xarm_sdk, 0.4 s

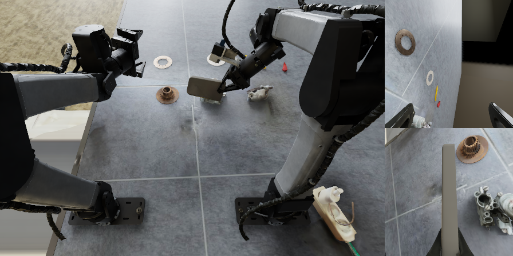R 350 -100 128, -10 66 -75, 91 -25 -34, 14. L 454 157 200, 90 -36 -26, 24 -10 97, 93. Camera -46 -4 560, 50 0 -87, 0 -100 0
right.set_servo_cartesian([350.4, -99.9, 128.3, -155.9, -34.9, 60.4])
right.set_gripper_position(128)
left.set_servo_cartesian([454.2, 156.8, 199.7, 105.1, -0.3, 68.3])
left.set_gripper_position(844)

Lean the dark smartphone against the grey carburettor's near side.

right.set_servo_cartesian([362.2, -121.7, 93.3, -155.3, -35.8, 69.3])
right.set_gripper_position(0)
left.set_servo_cartesian([460.9, 166.0, 183.7, 108.4, 0.5, 65.8])
left.set_gripper_position(850)
